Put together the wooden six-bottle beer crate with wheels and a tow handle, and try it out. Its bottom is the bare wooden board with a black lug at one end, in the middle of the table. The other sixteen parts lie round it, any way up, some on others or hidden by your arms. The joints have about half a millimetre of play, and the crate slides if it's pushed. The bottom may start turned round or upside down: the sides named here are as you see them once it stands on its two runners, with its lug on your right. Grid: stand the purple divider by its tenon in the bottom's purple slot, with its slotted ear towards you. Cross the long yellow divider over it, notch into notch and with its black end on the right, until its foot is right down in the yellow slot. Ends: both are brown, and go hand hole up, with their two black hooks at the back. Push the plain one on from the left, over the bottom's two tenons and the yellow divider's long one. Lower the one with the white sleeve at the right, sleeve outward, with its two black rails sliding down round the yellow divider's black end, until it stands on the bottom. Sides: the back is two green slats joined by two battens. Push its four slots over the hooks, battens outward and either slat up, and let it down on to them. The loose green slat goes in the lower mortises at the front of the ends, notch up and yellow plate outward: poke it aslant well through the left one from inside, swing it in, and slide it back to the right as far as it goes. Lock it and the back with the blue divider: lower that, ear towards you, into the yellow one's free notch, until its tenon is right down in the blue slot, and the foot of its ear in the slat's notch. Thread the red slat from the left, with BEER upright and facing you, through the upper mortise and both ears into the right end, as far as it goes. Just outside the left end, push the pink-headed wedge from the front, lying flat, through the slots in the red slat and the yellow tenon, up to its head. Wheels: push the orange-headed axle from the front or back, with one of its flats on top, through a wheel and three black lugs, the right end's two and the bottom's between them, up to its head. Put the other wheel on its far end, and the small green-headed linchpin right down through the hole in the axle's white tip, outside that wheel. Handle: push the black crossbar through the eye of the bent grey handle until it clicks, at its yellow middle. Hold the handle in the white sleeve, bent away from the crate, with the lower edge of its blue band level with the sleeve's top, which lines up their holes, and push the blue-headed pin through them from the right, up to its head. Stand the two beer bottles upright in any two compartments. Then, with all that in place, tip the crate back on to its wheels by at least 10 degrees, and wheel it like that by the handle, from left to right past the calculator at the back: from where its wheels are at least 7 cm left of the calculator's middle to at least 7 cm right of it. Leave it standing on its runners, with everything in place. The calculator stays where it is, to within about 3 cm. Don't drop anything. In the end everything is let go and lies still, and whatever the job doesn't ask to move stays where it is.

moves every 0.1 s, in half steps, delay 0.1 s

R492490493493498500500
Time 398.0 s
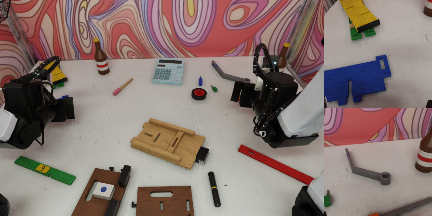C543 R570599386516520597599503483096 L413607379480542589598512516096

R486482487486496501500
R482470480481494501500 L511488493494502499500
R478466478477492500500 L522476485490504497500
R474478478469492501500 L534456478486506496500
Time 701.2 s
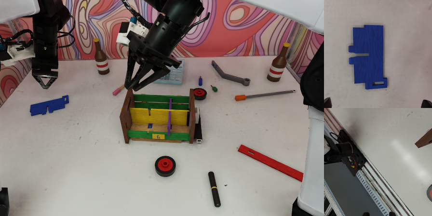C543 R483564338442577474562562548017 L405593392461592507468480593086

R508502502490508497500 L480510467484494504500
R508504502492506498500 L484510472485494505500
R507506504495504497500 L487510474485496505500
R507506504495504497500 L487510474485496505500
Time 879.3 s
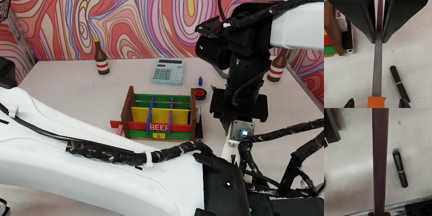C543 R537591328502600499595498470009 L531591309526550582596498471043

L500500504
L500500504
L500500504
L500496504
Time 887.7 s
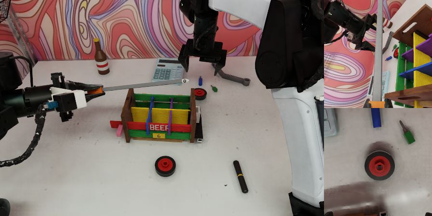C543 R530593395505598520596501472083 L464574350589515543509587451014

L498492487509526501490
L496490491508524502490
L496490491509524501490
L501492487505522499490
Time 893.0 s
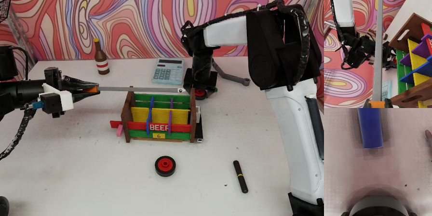C543 R531622400505598520596501472054 L462572349594514530500590456014

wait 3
R500472500
R500444500
R494422503508502514490
R487408506516506528490
R483406502522508541490
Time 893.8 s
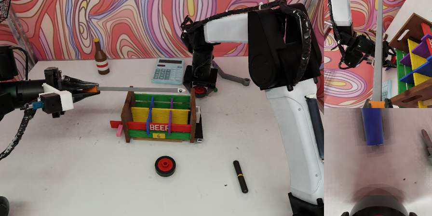C543 R530619400503598518596502472054 L462572349594514530500590456014

R483392506529510549490
R476386514535510555490
R469386517538508557490
R468390511538506557490
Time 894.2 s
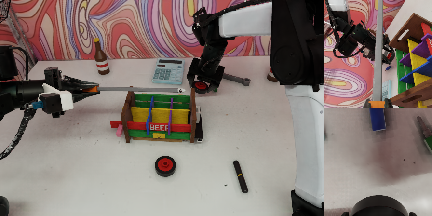C543 R530610397485596525592522469054 L462572349594514530500590456014

R468388507540502558490
R468380502542500559490
R470374499544498560490
R472368493545494558490
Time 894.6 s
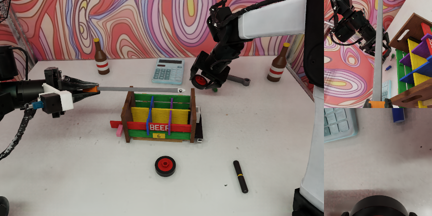C543 R528602393464586535583547470054 L462572349594514530500590456014

R473366487545492558490
R476368474546488557490
R477368464547486558490
R481370454548482553490
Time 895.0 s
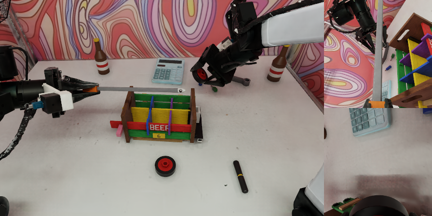C543 R526591388444570545569569479054 L462572349594514530500590456014

R482370448549480551490
R483388465543484541490
R484396456543482537490
R487400446542478536490
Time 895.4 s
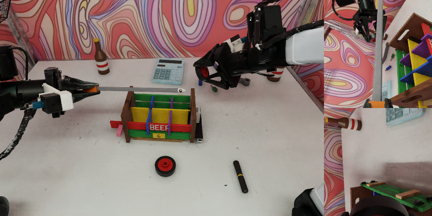C543 R525582379429550550554584493054 L462572349594514530500590456014

R491410444539480532490
R493408436542478531490
R491410428543476530490
R494420427540476526490
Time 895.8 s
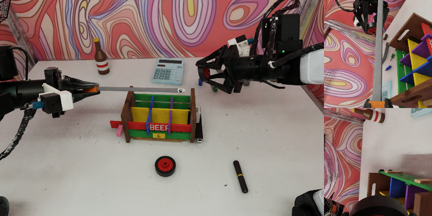C543 R525576370420535548542590506054 L462572349594514530500590456014

R495424421541474524490
R496430415544474523490
R498440408543472521490
R496444412541474517490
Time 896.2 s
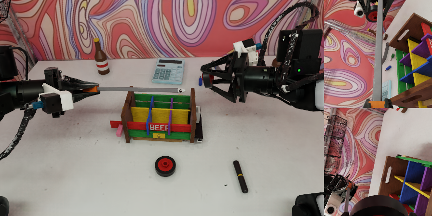C543 R525573358412520543531593520054 L462572349594514530500590456014

R496448424539476513490
R497454433535478511490
R498462443531482511490
R500466452527484509490
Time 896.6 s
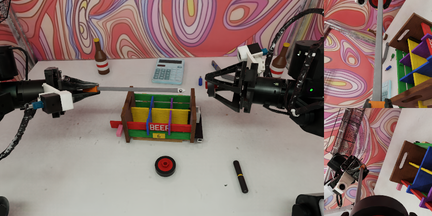C543 R525570347407510536523592533054 L462572349594514530500590456014

R500466465524488507490
R499466469523490504490 L501500498
R500470472521492503490
R501474470521492503490
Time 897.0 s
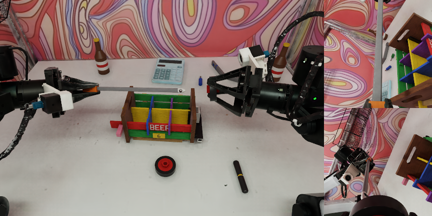C543 R524569343405506532519591538054 L462572349594514530500590456014

R501478470520494502490 L501500498
R501478470520494502490 L504500498
R501478470520494502490 L504500498
R501478478517494503490
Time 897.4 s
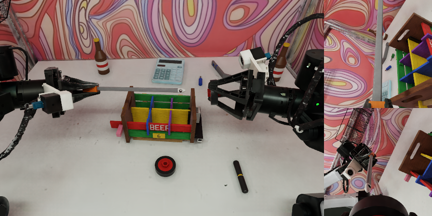C543 R524569340405505530517590541054 L462572349594514530500590457014

R502478485515496502490
R502478489515498502490
R502478492515498502490
R502478492515498502490
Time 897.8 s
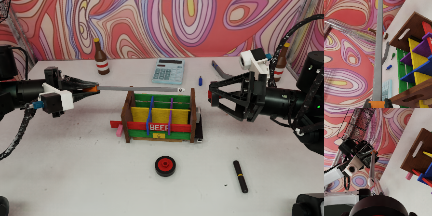C543 R524569339404504529516589542054 L462572349594514531500590457014

R502480492513498501490
R501482491511498502490
R500488493506498501490 L500502496
R500494496 L501504498
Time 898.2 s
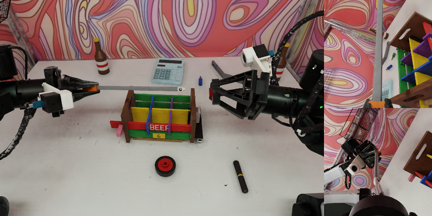C543 R525567338404502528515587547054 L462572349594514531500590457014

L501504498
hold
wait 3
R482502503501504503490
R466502506501506505490
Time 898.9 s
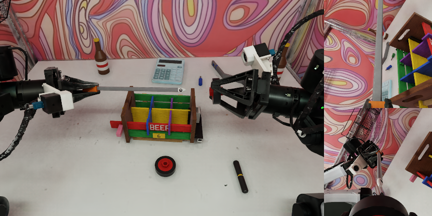C543 R525567337404501527515587548054 L462572349594514531500590457014

R465500508501506505490
R469496517503510506490
R477494524505514507490
R476496521503512506490
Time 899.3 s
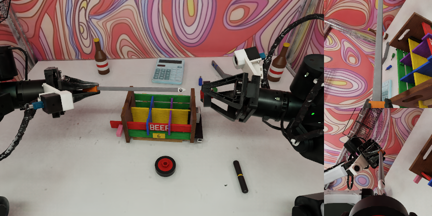C543 R519568337404499527512587548054 L462572349594514531500590457014

R480496518503512506490
R488492516504510505490
R487492514505508503490
R485494514503508502490
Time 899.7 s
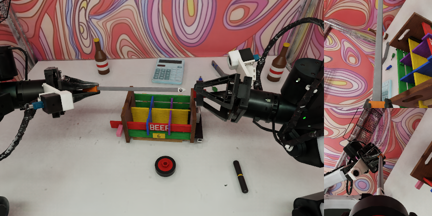C543 R516568338405497530512587548054 L462572349594514531500590457014

R481496512502506501490
R483496513
R490496513502506501490
R493492512504506500490
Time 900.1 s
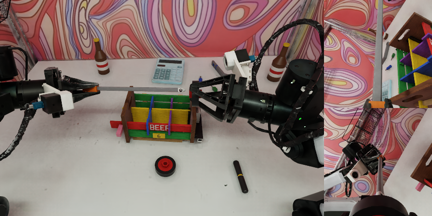C543 R514568338405497530512587547054 L462572349594514531500590457014

R496492511504504500490
R495490509
R495490509
R495490509
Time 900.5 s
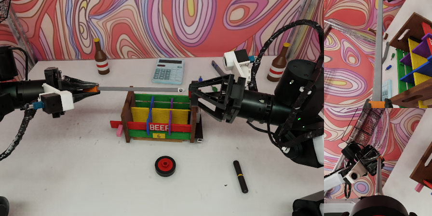C543 R514568339405497531513588547054 L462572349594514531500590456014

R495490509
R496488507506502501490
R500488504506502501490
R501492503
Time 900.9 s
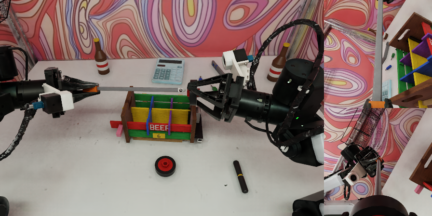C543 R514568340405497532513587547054 L462572349594514531500590456014

R500496500
hold
hold
hold
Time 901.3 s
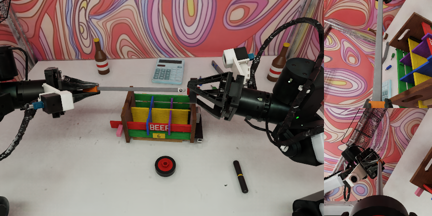C543 R513567340406496533513587548054 L462572349594514531500590456014

R496500500
R493502500
R490502501
R491502504
R490502506
R489502503
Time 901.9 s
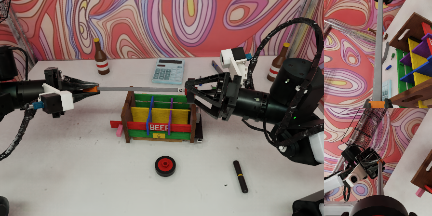C543 R512567340405496532513587548054 L462572349594514530500590456014

R487502502
R487502502
R491502499
R496502500
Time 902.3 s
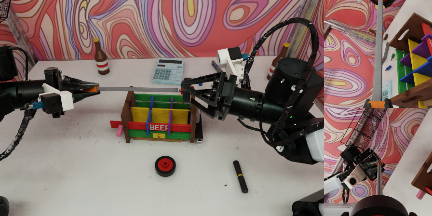C543 R510568340406496533513587548054 L462572349594514530500590456014

hold
hold
R485502503
R469502505
R462502506
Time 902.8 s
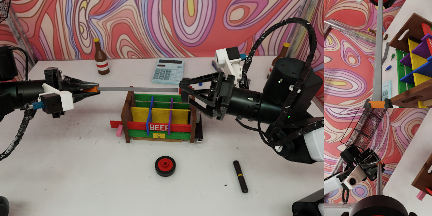C543 R509568341405496532513587548054 L462572349594514530500590456014

R465502508
R473502507
R481502505
R486500504
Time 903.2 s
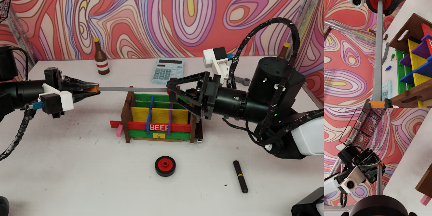C543 R503568341405497532513587548054 L462572349594514530500590456014

R486500504
R482500503
R482500503
R483500502
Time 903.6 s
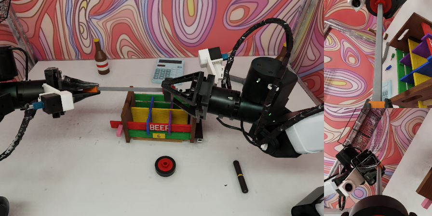C543 R500568342406497533514587548054 L462572349594514530500590456014

R490500501
R494500499
hold
hold
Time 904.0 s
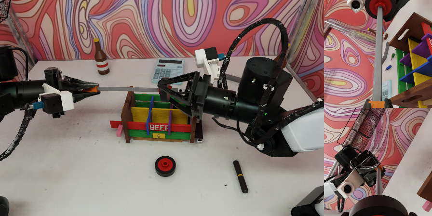C543 R499568342406497533514587548054 L462572349594514530500590456014

hold
R498500499500498500521
R498500499499498502521
R498500499499498502518
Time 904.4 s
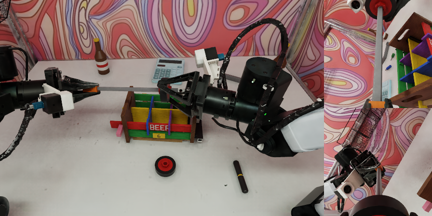C543 R499568342406496533514586548064 L462572349594514531500590456014

hold
R501504498
R501504498
R501504498
